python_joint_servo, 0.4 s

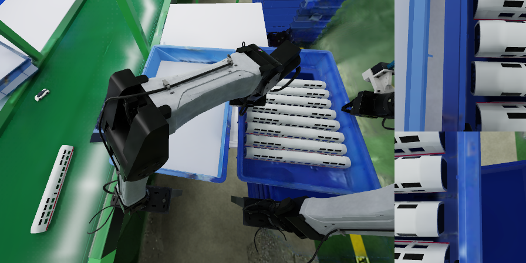R joints -38 105 82 -50 -19 -32, 353 -437 92, 41 9 -91, -4 -99 -11, 3. L joints -48 120 104 -55 -15 -46, 357 -99 98, 41 -5 -91, 0 -100 6, 3. Camera 52 4 536, 36 10 -93, 11 -99 -6
right.servo_j([-0.667, 1.838, 1.430, -0.877, -0.323, -0.558])
right.gripper.move(0.003)
left.servo_j([-0.837, 2.103, 1.824, -0.964, -0.268, -0.807])
left.gripper.move(0.003)

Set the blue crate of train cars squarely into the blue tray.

right.servo_j([-0.644, 1.775, 1.703, -1.137, -0.334, -0.544])
right.gripper.move(0.000)
left.servo_j([-0.826, 2.081, 2.129, -1.226, -0.298, -0.774])
left.gripper.move(0.000)
